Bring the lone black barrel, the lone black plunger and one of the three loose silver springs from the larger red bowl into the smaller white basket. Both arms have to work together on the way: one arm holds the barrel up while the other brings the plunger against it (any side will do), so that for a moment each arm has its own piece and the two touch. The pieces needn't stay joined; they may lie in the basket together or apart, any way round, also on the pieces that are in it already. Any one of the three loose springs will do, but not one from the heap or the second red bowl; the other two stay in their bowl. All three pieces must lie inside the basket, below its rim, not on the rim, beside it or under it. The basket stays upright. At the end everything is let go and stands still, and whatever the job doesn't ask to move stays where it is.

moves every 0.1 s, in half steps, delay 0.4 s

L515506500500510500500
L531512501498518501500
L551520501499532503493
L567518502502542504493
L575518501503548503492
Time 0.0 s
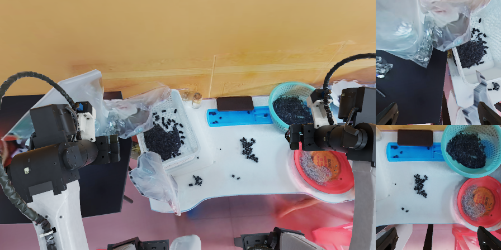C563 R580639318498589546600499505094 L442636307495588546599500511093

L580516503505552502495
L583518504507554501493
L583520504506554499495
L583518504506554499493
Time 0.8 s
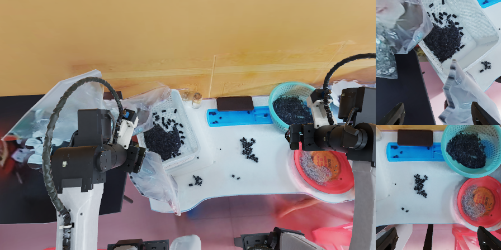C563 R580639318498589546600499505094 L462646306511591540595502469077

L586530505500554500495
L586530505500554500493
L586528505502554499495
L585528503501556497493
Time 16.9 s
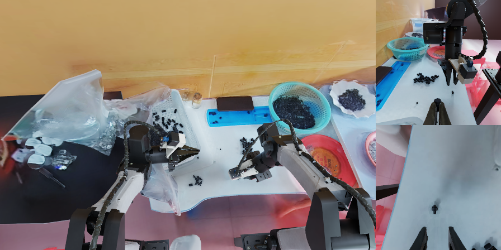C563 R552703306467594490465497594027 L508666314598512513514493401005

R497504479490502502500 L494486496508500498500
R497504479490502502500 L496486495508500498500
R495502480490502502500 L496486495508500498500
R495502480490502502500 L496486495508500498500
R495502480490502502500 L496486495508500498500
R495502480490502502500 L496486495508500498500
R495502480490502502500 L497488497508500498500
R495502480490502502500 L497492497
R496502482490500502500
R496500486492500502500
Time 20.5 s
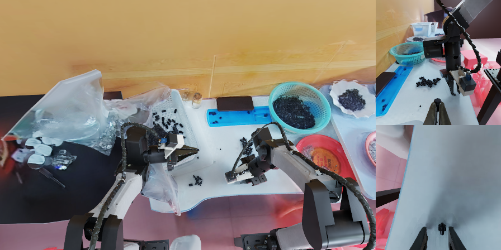C563 R550709302467593485466503594027 L507663313599510513513499401005

R500500500
hold
hold
R500500500500500500495
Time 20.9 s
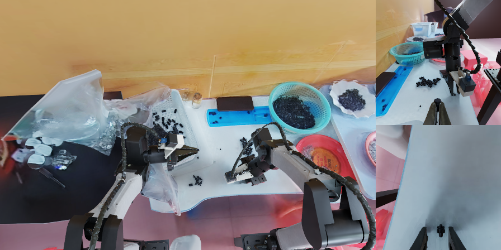C563 R549710303466593485467502594026 L507663313599510513513499401005

R500500500500500500495
R500500500500500500494
R500500500500500500494
R500500500500500500494
R500500500500500500494
R500500500500500500495
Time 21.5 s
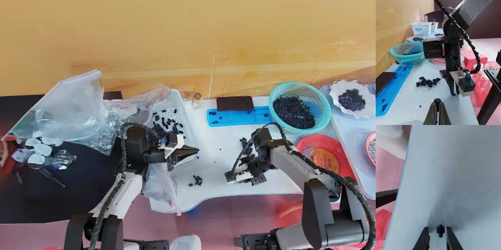C563 R549710303466593486467502594021 L507663313599510513513499401005

R500500500500500500495
R500500500500500500495
R500500500500500500495
R500500500500500500495
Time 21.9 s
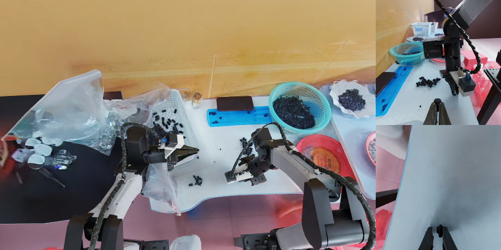C563 R549710303466593486467502594013 L507663313599510513513499401005

hold
hold
R500500500500500500507
hold
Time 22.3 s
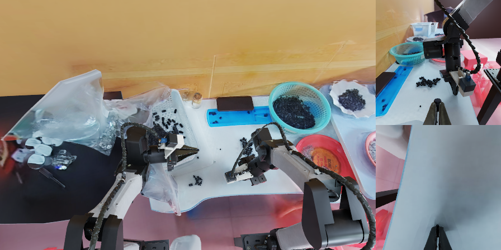C563 R549710303466593486467502594005 L507663313599510513513499401005

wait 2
R500486500
R500472500
R499444503499502507500
R498416510500504515500
R494388511502508528500
R496372506499510536500
R489368501494508545500
R481368498492508550500
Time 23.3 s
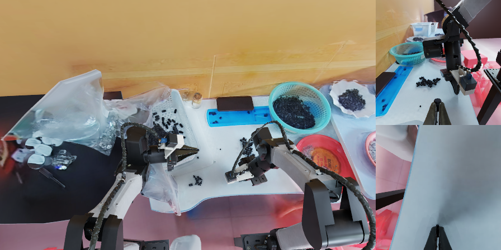C563 R549707302466592483467505594005 L507663313599510513513499401005

R467384500491508553500
R457398502490508555500
R446420512491508557500
R440436523491510557500
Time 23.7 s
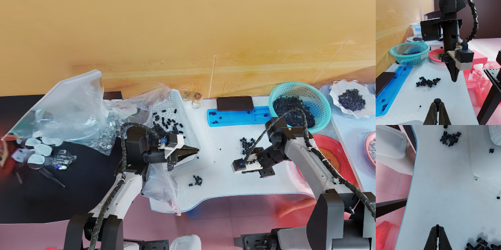C563 R549690306451586486474500596005 L507663313599510513513499401005

R435444532493512556500
R434444539495514555500
R433442546497516556500
R431442551497518556500
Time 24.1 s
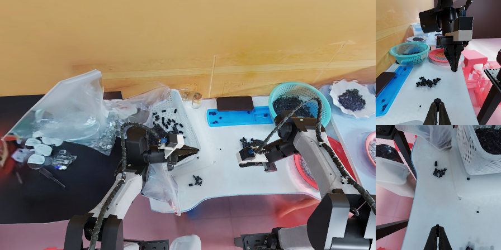C563 R544677307431570485479500598005 L507663313599510513513499401005

R432442553498518558500
R432444553498518558500
R435450545496514554500
R441454540498512549500
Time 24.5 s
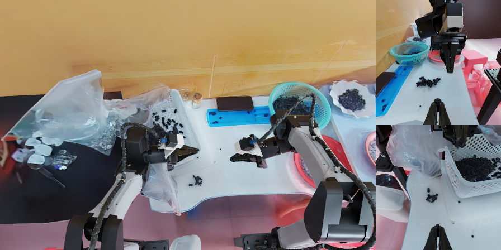C563 R535672311415550487485501599005 L507663313599510513513499401005

R457448535504508538500
R464444527512502530500
R469446523514498525500
R470458512514496520500
